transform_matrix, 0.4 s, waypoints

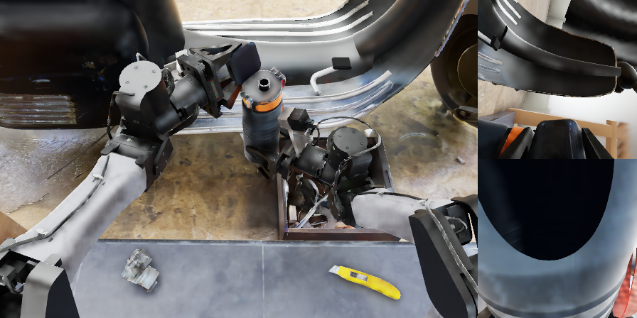R 423 -4 194, 52 85 -4, 85 -52 0, 76. L 455 43 369, 67 -74 7, 17 24 96, 51. Camera -17 25 807, 53 2 -85, 2 -100 -2
right matrix: 0.025 0.851 0.524 0.423 0.035 -0.524 0.851 -0.004 0.999 -0.003 -0.043 0.194; gripper: 0.076
left matrix: 0.723 0.171 0.669 0.455 0.628 0.241 -0.740 0.043 -0.288 0.955 0.067 0.369; gripper: 0.051

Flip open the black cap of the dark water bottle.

right matrix: 0.040 0.860 0.509 0.420 0.030 -0.511 0.859 -0.003 0.999 -0.019 -0.046 0.192; gripper: 0.034
left matrix: 0.719 0.248 0.649 0.450 0.573 0.317 -0.756 0.042 -0.393 0.916 0.085 0.368; gripper: 0.068
